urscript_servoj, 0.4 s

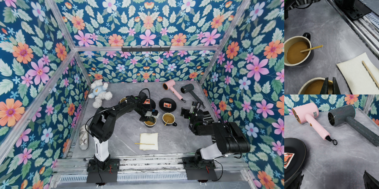R joints -1 85 18 45 6 6, 369 -323 80, 91 -10 -41, -12 -99 -3, 96. L joints -36 108 81 -50 51 77, 243 -25 133, -35 -70 -62, -89 46 -3, 6. Camera -126 67 876, 64 -2 -77, -2 -100 0
servoj([-0.0102, 1.4870, 0.3103, 0.7856, 0.0986, 0.1022]) # right
rq_move(0) # right
servoj([-0.6250, 1.8802, 1.4125, -0.8689, 0.8865, 1.3376]) # left
rq_move(239) # left

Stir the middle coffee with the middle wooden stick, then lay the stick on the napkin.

servoj([-0.5728, 1.8777, 1.4553, -0.9434, 0.9135, 1.4146]) # left
rq_move(255) # left
